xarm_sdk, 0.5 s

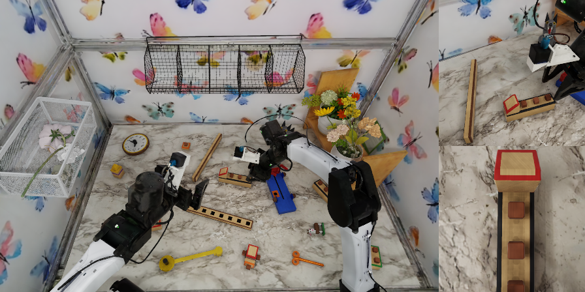R 423 -54 77, 12 48 -87, 97 -23 1, 55. L 283 138 272, 82 -48 -32, -51 -86 -1, 94. Camera -120 62 867, 65 0 -76, -1 -100 0
right.set_servo_cartesian([423.4, -53.9, 76.7, 179.3, -29.5, 76.9])
right.set_gripper_position(494)
left.set_servo_cartesian([283.0, 138.3, 272.2, -178.3, -71.1, -32.1])
left.set_gripper_position(850)

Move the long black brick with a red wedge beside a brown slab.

right.set_servo_cartesian([433.7, -35.5, 31.1, 179.7, -29.5, 76.4])
right.set_gripper_position(486)
left.set_servo_cartesian([282.9, 138.4, 272.4, -178.2, -71.1, -32.2])
